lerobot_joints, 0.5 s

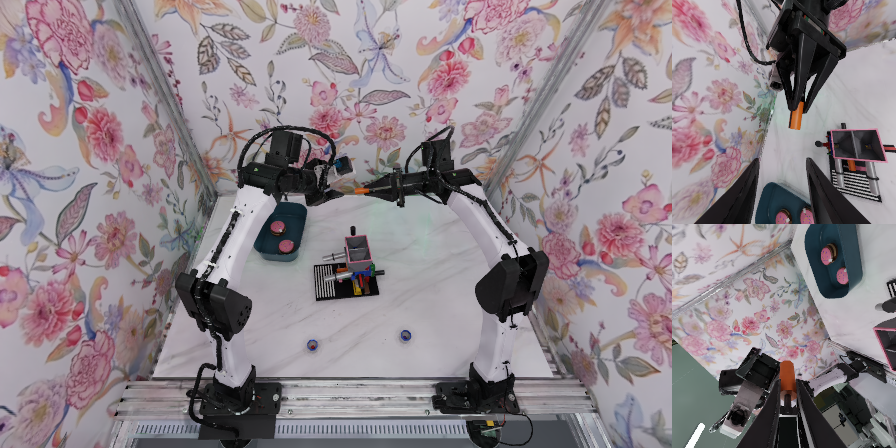R joints 16 116 119 -41 -64 84, 429 -24 350, 8 96 -27, -51 -19 -84, 15. L joints -19 107 122 -55 33 56, 424 62 368, 45 -72 -53, -87 -20 -45, 49. Camera -124 71 882, 63 -1 -77, 0 -100 1
{"right_j1.pos": 15.8, "right_j2.pos": 115.9, "right_j3.pos": 118.9, "right_j4.pos": -41.1, "right_j5.pos": -64.3, "right_j6.pos": 83.7, "right_grip.pos": 16, "left_j1.pos": -18.9, "left_j2.pos": 106.7, "left_j3.pos": 122.2, "left_j4.pos": -54.6, "left_j5.pos": 32.8, "left_j6.pos": 56.0, "left_grip.pos": 53}

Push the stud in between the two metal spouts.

{"right_j1.pos": 15.8, "right_j2.pos": 115.9, "right_j3.pos": 118.9, "right_j4.pos": -41.1, "right_j5.pos": -64.3, "right_j6.pos": 83.7, "right_grip.pos": 0, "left_j1.pos": -12.4, "left_j2.pos": 114.3, "left_j3.pos": 125.7, "left_j4.pos": -54.7, "left_j5.pos": 57.5, "left_j6.pos": 61.4, "left_grip.pos": 53}
